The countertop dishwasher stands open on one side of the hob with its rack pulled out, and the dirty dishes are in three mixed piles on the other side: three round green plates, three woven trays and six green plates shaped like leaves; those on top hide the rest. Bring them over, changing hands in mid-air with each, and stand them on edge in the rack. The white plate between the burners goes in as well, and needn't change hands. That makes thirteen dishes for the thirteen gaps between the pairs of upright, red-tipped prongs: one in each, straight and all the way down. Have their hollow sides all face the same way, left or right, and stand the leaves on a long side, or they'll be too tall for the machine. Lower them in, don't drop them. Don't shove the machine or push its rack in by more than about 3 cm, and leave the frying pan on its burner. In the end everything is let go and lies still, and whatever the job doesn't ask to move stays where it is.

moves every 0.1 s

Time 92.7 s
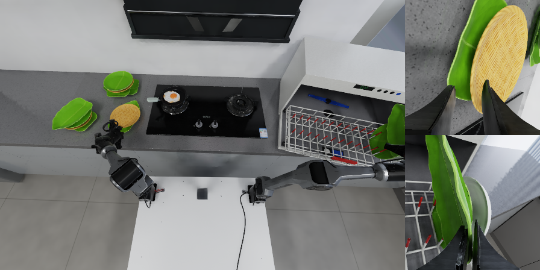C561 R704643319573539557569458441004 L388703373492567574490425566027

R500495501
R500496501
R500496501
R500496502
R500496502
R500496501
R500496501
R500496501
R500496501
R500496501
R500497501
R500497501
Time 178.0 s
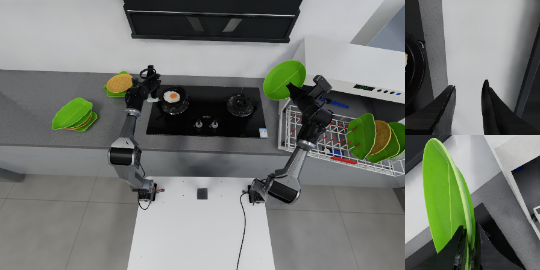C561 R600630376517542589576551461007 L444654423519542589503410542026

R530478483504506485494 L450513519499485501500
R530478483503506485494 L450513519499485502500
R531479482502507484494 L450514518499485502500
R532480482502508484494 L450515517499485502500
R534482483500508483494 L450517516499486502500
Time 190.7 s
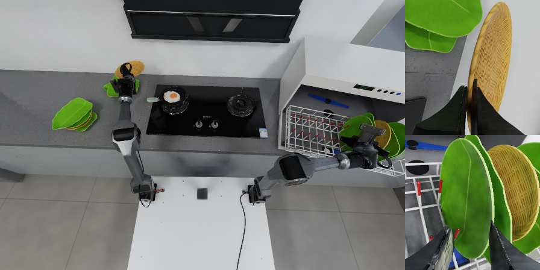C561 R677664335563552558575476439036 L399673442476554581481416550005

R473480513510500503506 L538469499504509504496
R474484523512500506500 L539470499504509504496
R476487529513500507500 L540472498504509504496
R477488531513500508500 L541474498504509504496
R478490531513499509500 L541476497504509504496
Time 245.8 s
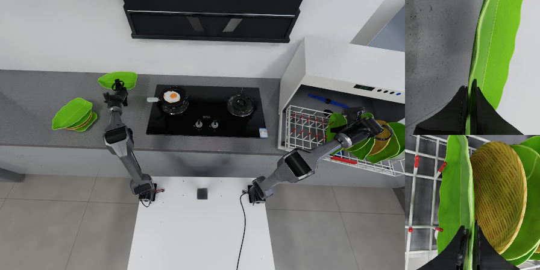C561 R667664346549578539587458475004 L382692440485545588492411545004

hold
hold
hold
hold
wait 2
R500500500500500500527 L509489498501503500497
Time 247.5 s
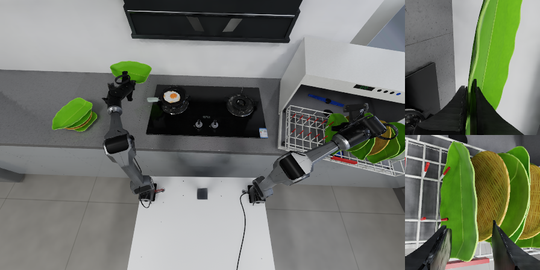C561 R659653343552574543585456472039 L407670432511542590507409541004

R469505530514501511500 L544483495501513501497
R470512534514501514500 L544486494500513501497
R471514534514501514500 L545487494500514501497
R470515533514501515500 L545489493500514500497
R468515532513501516500 L546491493500514500497
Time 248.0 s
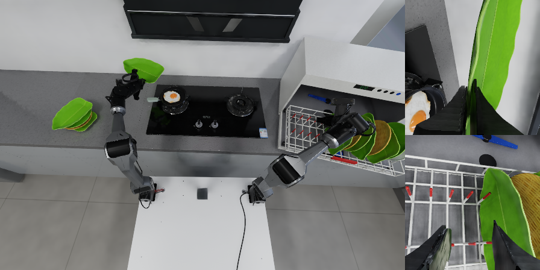C561 R645655355541573555590475466040 L424664428527542587516409539004

R467515531512501517500 L546493493500514500497
R466516529511501518500 L547495493499514500497
R465516527510501518500 L547497492499514499497
R464517525509501519500 L547498492499514499497
R462516524508501520500 L546499491499514499497
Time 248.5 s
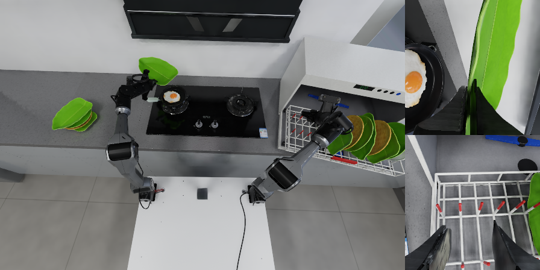C561 R630660365527572564593498463040 L442661422541543580525410535004

R461517522508501521500 L547500491498514499497
R460517520507501521500 L547502490498514499497
R460516519506501522500 L547503490498515499497
R458516517505501522500 L547504489498515499497
R457515516504501523500 L547504488498515499497
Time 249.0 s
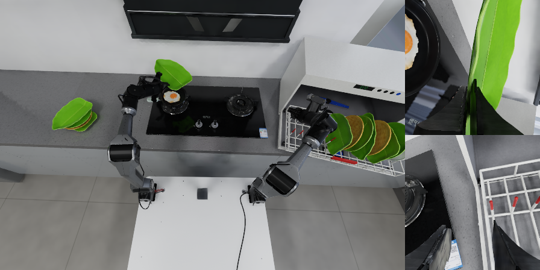C561 R613665371511571570590523463040 L459661415555545570534411531004

R456515513504501523500 L547504487498514498497
R456515512503501524500 L547505486497514498497
R456514510502500524500 L547506486497515498497
R455513509501500524500 L547508485497515498497
R454512507500500525500 L546509484497515498497
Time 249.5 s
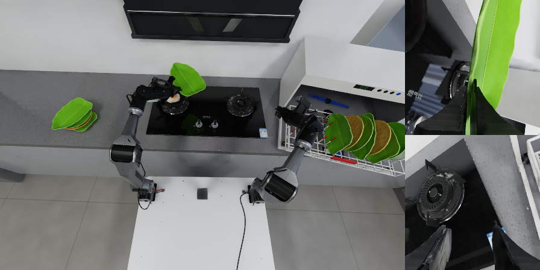C561 R595668374493568573580548463040 L475662407566547558541412525004

R453511506500500525500 L546510484496515498497
R453510504499500526500 L546512483496515498497
R453509503499500526500 L546513482495515498497
R453508502498500527500 L546514482495515498497
R452506500497500527500 L546516481494515498497
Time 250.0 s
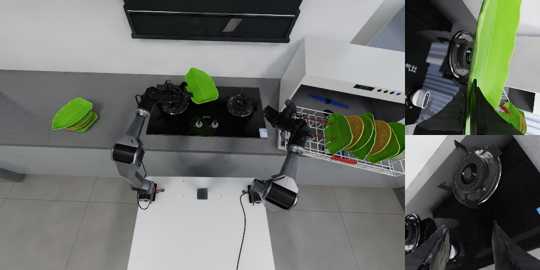C561 R577670374475562574563569464040 L491664398575549544547413517004

R452504499496500528500 L546518481494515498497
R452503498496500528500 L545519480494515498497
R452501497496500528500 L544519479494515499497
R453500496495500529500 L544520478493515499497
R468501498496499522500 L533517485493511498497
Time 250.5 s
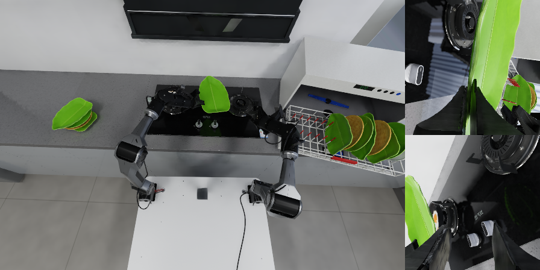C561 R558668371457552574539584463040 L505668388581552528551415509004

R471500499495499520500 L521513493494507498497
R472500500495499519500 L513509498495504498497
R470499500495500520500 L511508500495502497497
R478501501496500516500 L510508501495502497497
R481503504496500513500 L509508502495502497497
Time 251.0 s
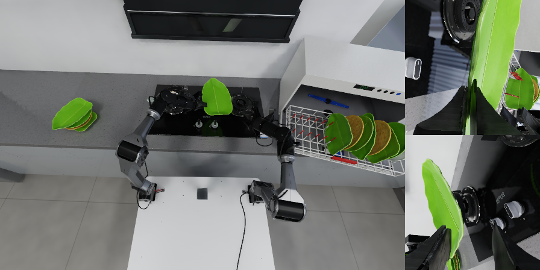C561 R549666370449544574523590463040 L507668386581552526552415508004

R482505505495499511500 L509509502495502497497
R483506506495499511500 L509509501494501497497
R485506506495499510500 L510509501494501497497
R486507506495499509500 L509509501494501497497
R486507506495499508500 L509509502494501497497
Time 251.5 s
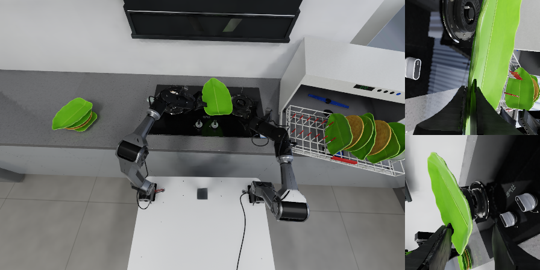C561 R544665370446540575516591463040 L507668386582552526552415507004

R486508507495499508500 L509509502494501497497
R487509507495499508500 L509509502494501497497
R491510506494499507500 L509509502494501497497
R494510506494499505500 L509509502494501497497
R495510506494499504500 L507507501495501498497
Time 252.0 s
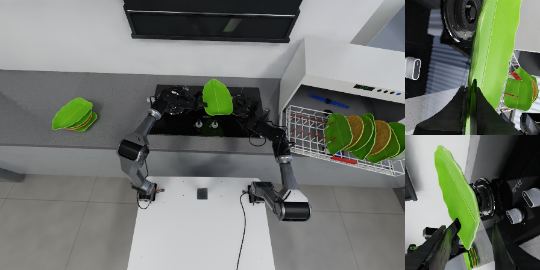C561 R542665371445537575511592463040 L508670387582552524551415510004

R495511506494499504500 L505503499497501499497
R495511506495498503500 L504500498
R495511506495498503500 L503499497
R495511505495498503500 L503500497
R495511505495498503500 L502500498
R496511505495498503500 L502500498
R496510505495498503500 L502500498
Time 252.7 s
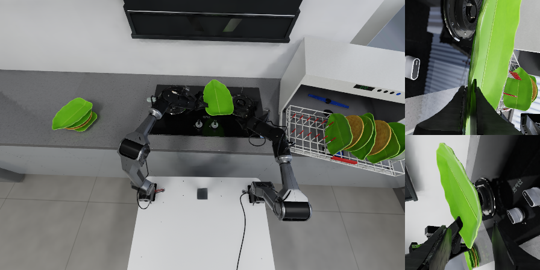C561 R542665371445537575511592463040 L509671387582552523551414511004

R495510505495498503500 L502500498
R495511505495498503500 L502500498
R495511505495498503500 L502500498
R495511505495498503500
R495511505495498503500
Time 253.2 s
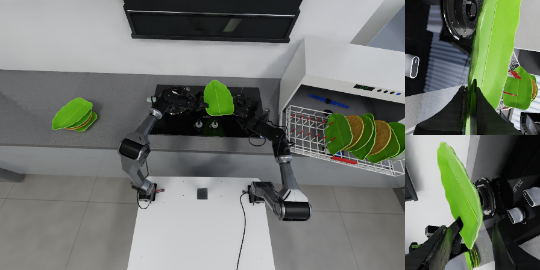C561 R542665371445537575510592462040 L509671387583552523551414511004

R495510505495498503500
R496509504496498502500
R497505501497498501500
R497504500
R497503499
R497503499
R497503499
R497503499
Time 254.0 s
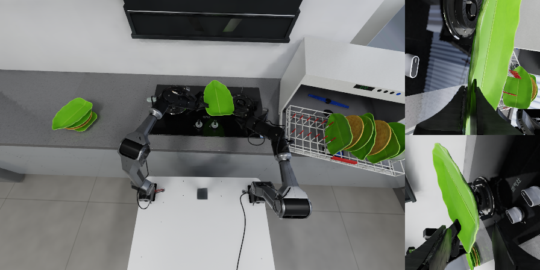C561 R541667372444538573509591460040 L509671387583552522551414511004

R497503499
R497502500
hold
hold
hold
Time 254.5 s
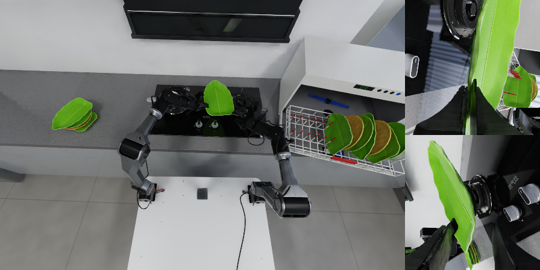C561 R541668372443539572509590458040 L509671387583552522551414511004

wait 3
R494504503500502500500
R489509505500504499500
R492509506500505499500
R497510509500505499500
R498509511500504498500
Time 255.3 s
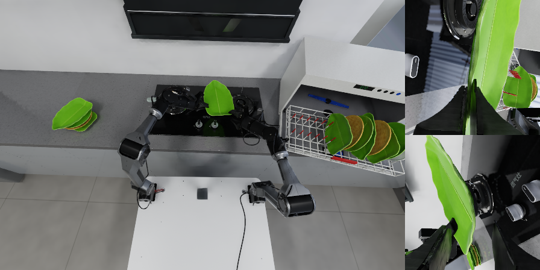C561 R536669374444539573508590458040 L509671387583552522551414511004

R500508509500503498500
R499507508
R499505508
R499504509
R499503509
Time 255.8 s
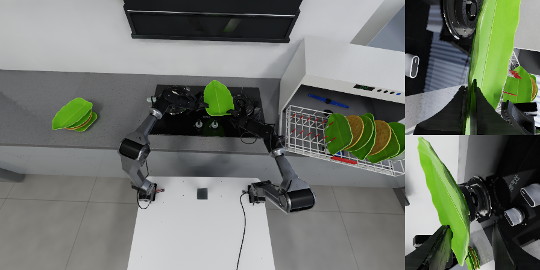C561 R535672376444541572508589456040 L509671387583552522551414511004

R499502509502502499500
R498500509503501499500
R500499507503501498500
R501497504503501498500
R502496503503501498500
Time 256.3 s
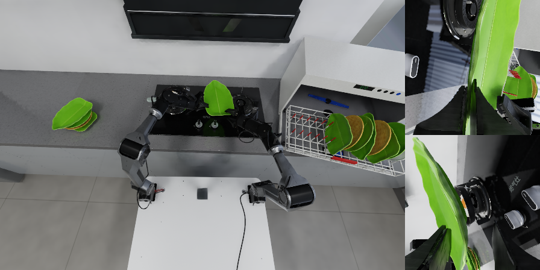C561 R533674379444541572507589456040 L509671387583552522551414511004

R503496502503501498460
R503496502503502498460
R503496501503502498475
R503497501503501498495
R504498501
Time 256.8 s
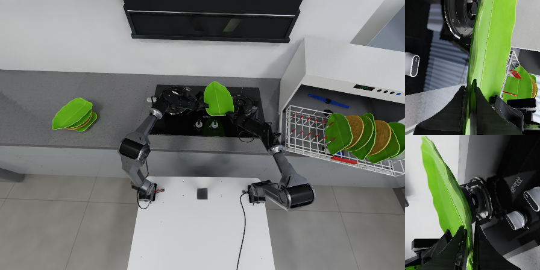C561 R533673379444540573508590457005 L509671387583552522550415512004

R504498501
R503498500
R502499500
R502499500
R503499500
R503499500
R503499500
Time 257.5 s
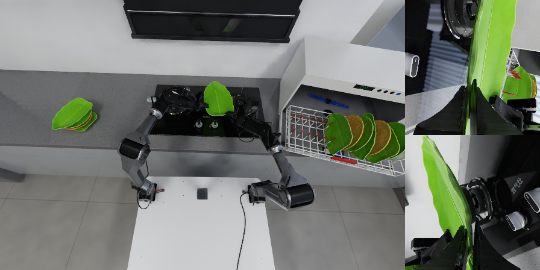C561 R533673379444540573509590458005 L509671387583552522550414512004

R502499499
R502499499
R502499499
R503499500
R503499500
R503499500
R503499500
R503499500
R503499500 L499500500500500500533
R503499500 L499500500500500500533
R503498500 L499500499499500500523
R503498500 L499501499497499499505
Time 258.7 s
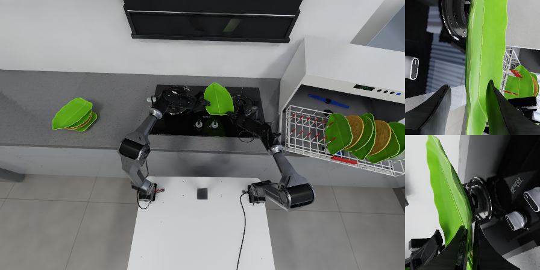C561 R533673379444540573509590457004 L509670387583551523551414508035

R503498500 L499501499497499499500
R503498500 L499501499497499499500
R503498500 L499502499496498499500
R503498500 L499503500496498499500
R503497500 L499503500496498499500
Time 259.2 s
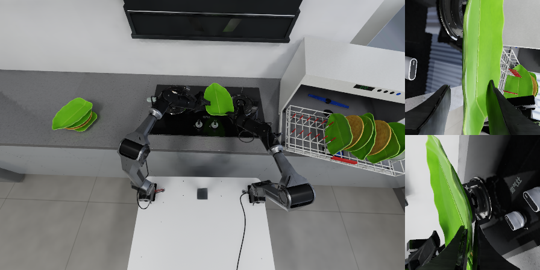C561 R533674379444540573509590457004 L509670387583551523551414507036

R502497500 L499504500496498500500
R502497500 L499504499495498500500
R502497500 L499504499495499500500
R502497500 L499504499495499500500
R502497500 L499504499495498500500
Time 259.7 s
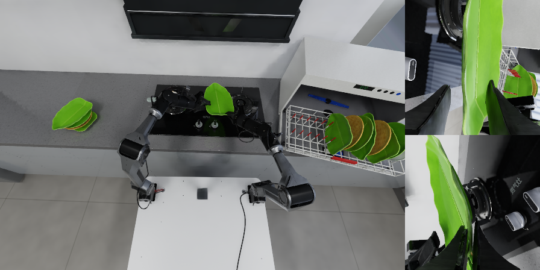C561 R533674379445540573509590457004 L509669387583551523550414507036

R502497500 L499505499495498500500
R502498500 L499505499495499500500
L499505499495499500500
L499505499495499500500
L499505499495499500500
L491500497495499500500
L484496494496499500500
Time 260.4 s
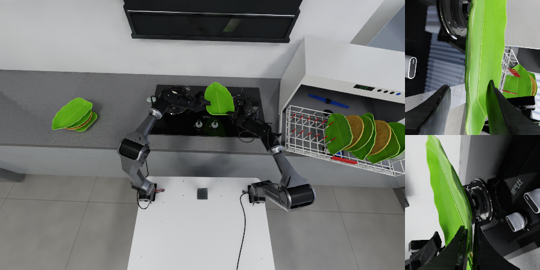C561 R533673379445540573509590458004 L509669386583551522550414509036

R511489502505501496497 L476490491497499500500
R522479504509502492497 L471485490
R530472505512503489497 L466487497498495499490
R532468505513503487497 L464489505498491498490
R533469504513504487497 L463493516498485497494
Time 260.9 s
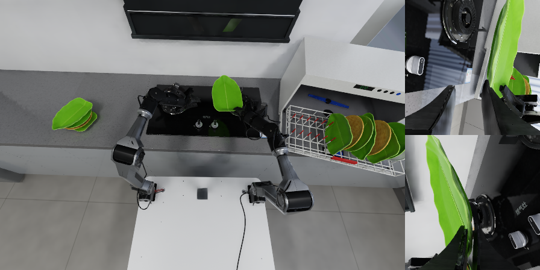C561 R544665381453536581518593469004 L496662386582549529549413509026

R534470504512504487497 L464495523498483495500
R536471504511506487497 L465498528499480494500
R536471504511506486497 L465498532500479494500
R537472502510508486497 L464499532500479494500
R538472501510508486497 L462500532500479494500
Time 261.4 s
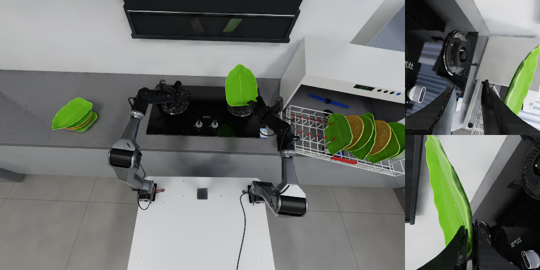C561 R559654382467532589534592480004 L483659397575544549541410518026

R539473500509509487497 L461501531500478494500
R540473499509510486497 L460502530500478494500
R540474498508511486497 L458503529500478494500
R540473497508511486497 L457503528500479494500
R541474495507512486497 L456504526500479495500
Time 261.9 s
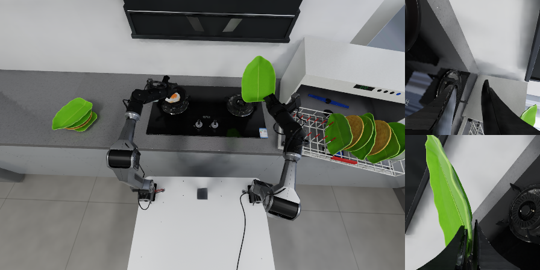C561 R575645380485527595549586483004 L468658409562538569529408525026

R541474494506512486497 L455504524501479495500
R541474492506513486497 L453506522500479495500
R541474491505513485497 L452507521501479495500
R542475489505513485497 L452507519501479495500
R542475488504514485497 L451508517501479496500
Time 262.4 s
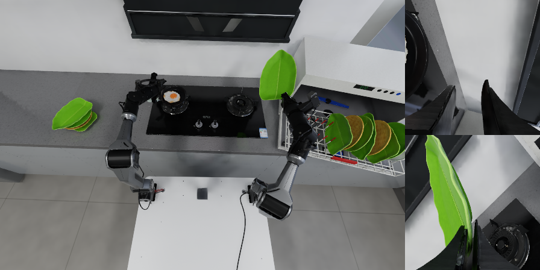C561 R591636375506523597563575478004 L451659418544533584517405528026

R542475486504514485497 L450508515500479497500
R541475485503515485497 L450509513500479497500
R541476483502515484497 L449511511500480497500
R541476481501516484497 L448513510500480498500
R541477479500516484497 L448514508500480498500
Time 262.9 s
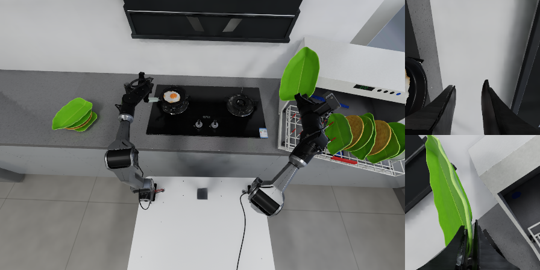C561 R607628367528520594573559466004 L433660423522529593505404529026

R541477478500516484497 L448515507500480498500
R540478477499516483497 L448517505499480498500
R540479475497517483497 L448519503499480498500
R540481473495517483497 L448520501498480499500
R540482472494517484497 L448521500498481499500
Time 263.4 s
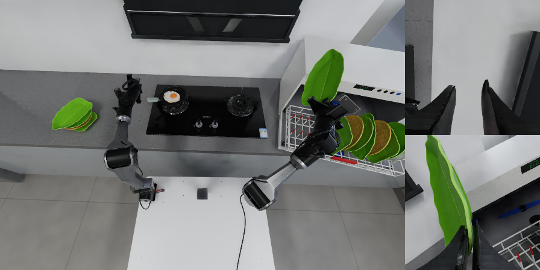C561 R621621355551517584575539447004 L414663424499527596493404527026

R540485471492517484497 L448521498498481500500
R541488471491517484497 L448522496498481501500
R542494471488516485497 L449522493498481501500
R543498471486515487497 L450522491497482502500
R542505474483513489497 L451522489497482503500
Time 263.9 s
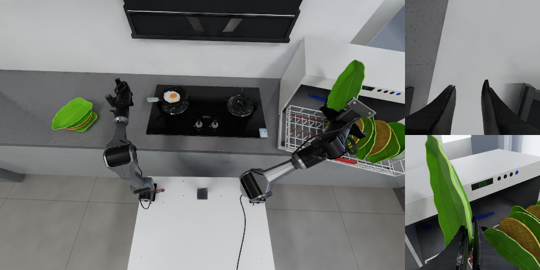C561 R633619342569519570569511428004 L395668422476527593483404524026

R542510476481511491497 L452522488497482503500
R540520481480507493497 L452522486497482503500
R539526485479504496497 L453522485497483502500
R535533493480500499497 L454521483497483504500
R532538499481497502497 L455521482496483504500
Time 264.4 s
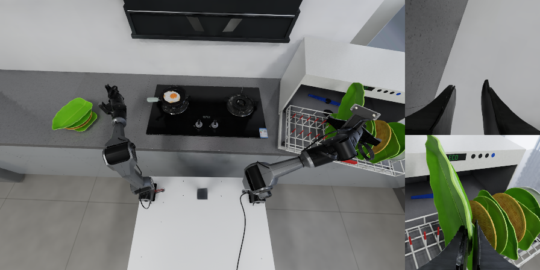C561 R644629335573534559567483428004 L378675417455529584475405519026

R532539503485495503497 L456521480496483505500
R533539506488494504497 L456521478496483505500
R526526505494496504497 L457521476495483506500
R517513504500499503497 L458520476495484506500
R510503502503501501497 L459519475495484506500
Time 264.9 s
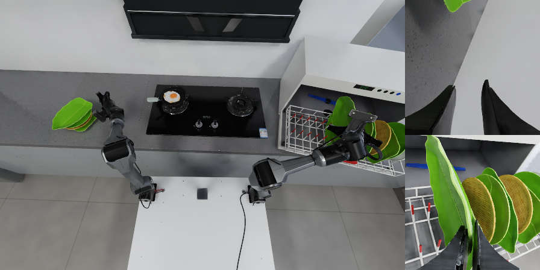C561 R651641336567547558573474437004 L362682409436531571472405516026

R507499502504501501497 L460520474495484506500
R507498502504502501497 L461520472495484506500
R507498501504502501497 L462519472494485506500
R507498502504502501497 L473513480495490506500
R507498502504502501497 L476511482495491506500
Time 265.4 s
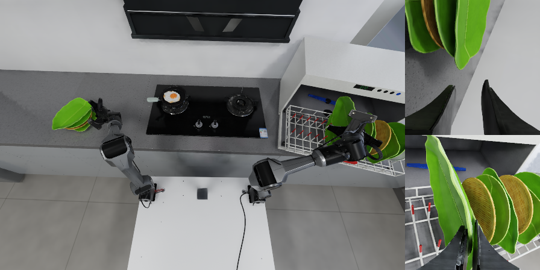C561 R651641336567547558573474437004 L349689399423532555469406512026

R507498502504502501497 L477510483495492506500
R507498502504502501497 L476511483494492507500
R507498502504502501497 L482508487495494507500
R506498501504502501497 L484506490495496506500
R505497501503502500497 L484505493495497506500
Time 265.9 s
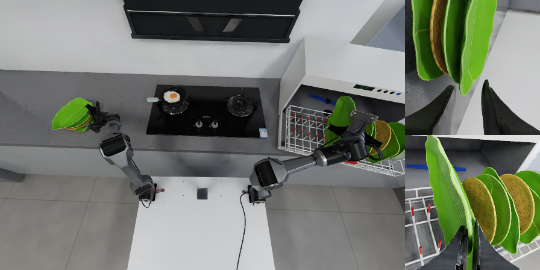C561 R652642336566547559573476436004 L343693394418533547468406511026

R503496500 L484504494495498507500
R502497500 L485502495495498507500
R502497500 L486499496496499507500
R502497500 L486497497496499508500
R502497500 L486496497496499508500
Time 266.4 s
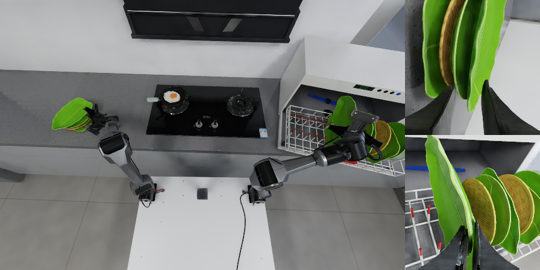C561 R652642336567546559573477435004 L339697392417535542466407511026

R502497500 L486495498496499508500
R502497500 L489493499496500508500
R501497500 L491492500497501508500
R500498500 L493492500497502508500
R500498500 L493492500497502508500
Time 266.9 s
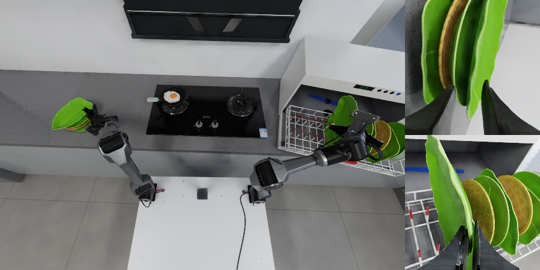C561 R653641336567546558572477435004 L337697391416535541467406510026

L494492500496502508500
L495493500496502507500
L495493500496502507500
L495493500496502507500
L495493500496502507500
L495493500496502507500
L495493500496502507500
L495494501496502507500
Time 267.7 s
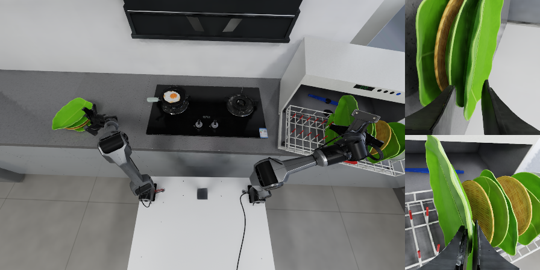C561 R653641336567545558572477435004 L337696391415533541469406512026

L497495501496501506500
L498497501498501504500
L499497501498501503500
L499497502499501503500
L500498501
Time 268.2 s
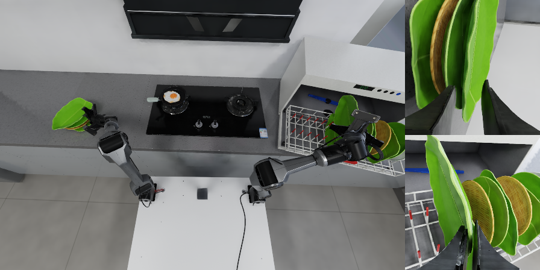C561 R653641336567545558572477435004 L336696391415532541471405513026

L500498501
L500498501
L500498501
hold
hold
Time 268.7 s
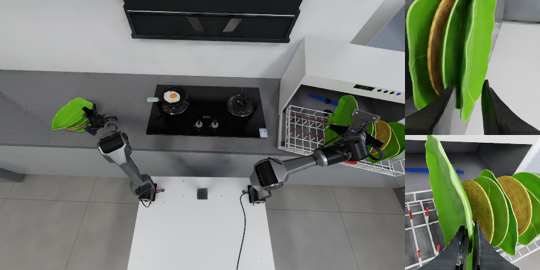C561 R653641336567545558572477435004 L336696391414531541472405513026

hold
hold
hold
hold
hold
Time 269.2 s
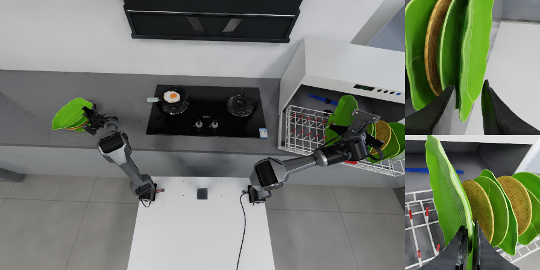C561 R653641336567545558572477435004 L336695392414530542473405514026

hold
R503513501497496499497 L488503495499501500500
R505525501494493497497 L476505489499502501500
R504530502494494498497 L474506492
R501528502496496499497 L479505499
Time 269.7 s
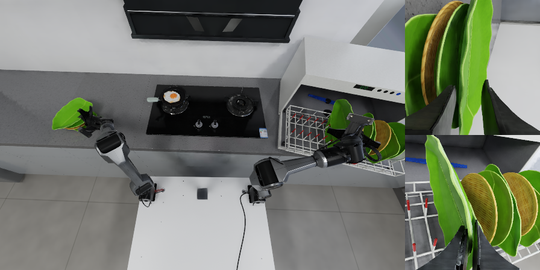C561 R654648336565547559575472440004 L329697389414530542475404515026

R498523502 L485503506
R496520504 L486499508
R495520504501499501497 L485496507
R496521504502499502497 L485496507
R498523503502499503497 L489494505
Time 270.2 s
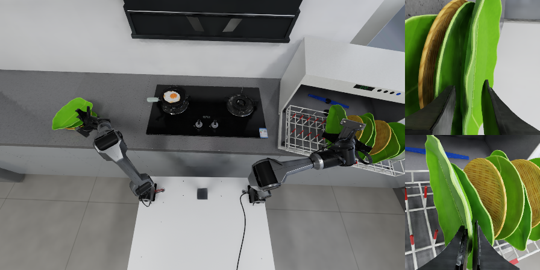C561 R655657336565548559575473440004 L324700391415531542474405517026

R499525504502498504497 L494493503
R500525504502498504497 L497492501
R501526504502498505497 L497492501
R502528503502498506497 L497492501
R503530502502498507497 L497492500
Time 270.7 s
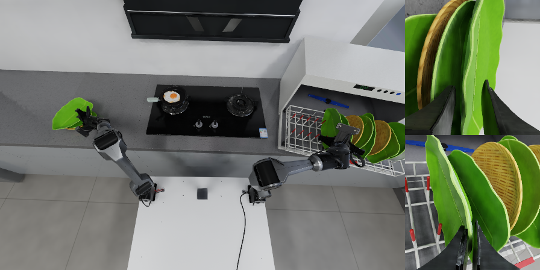C561 R656666337562550560577477440004 L324701392415531542474405517026

R501522502501498505497 L498491501502500501474
R498514502501498504497 L498491500502500501474
R496507502501498503497 L498491500502500500488
R496505502501499503497 L498490500
R496505501501499503497 L497489499
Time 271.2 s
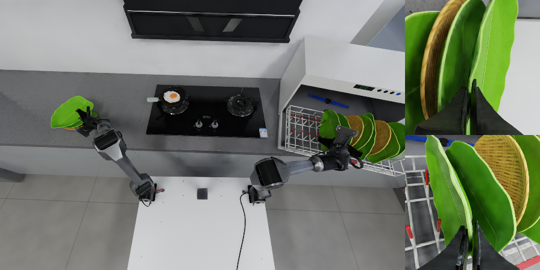C561 R657669338561551561577479440004 L324702392416532543473405518004

R496505501501499503497 L497488499503499502500
R496505502501498502497 L496488498503499502497
R496505502501498503497 L497488498503499502497
R496506501501498503497 L500480495502498502497
R496506501501499503497 L503473492502498502497
